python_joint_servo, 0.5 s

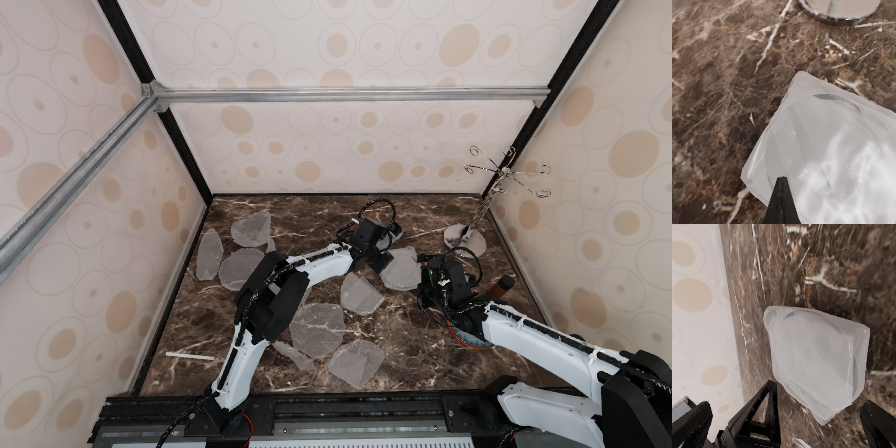R joints 28 71 33 -2 19 104, 327 -191 110, 78 6 -62, -62 -6 -78, 99. L joints -42 128 92 -10 10 9, 414 -106 64, 41 -58 -70, -81 -58 1, 0. Camera -58 62 795, 64 -1 -77, -1 -100 1
right.servo_j([0.490, 1.245, 0.577, -0.042, 0.324, 1.819])
right.gripper.move(0.099)
left.servo_j([-0.727, 2.225, 1.605, -0.168, 0.168, 0.150])
left.gripper.move(0.000)

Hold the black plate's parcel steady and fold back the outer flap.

right.servo_j([0.488, 1.336, 0.480, 0.157, 0.319, 1.817])
left.servo_j([-0.734, 2.288, 1.547, -0.031, 0.155, 0.138])
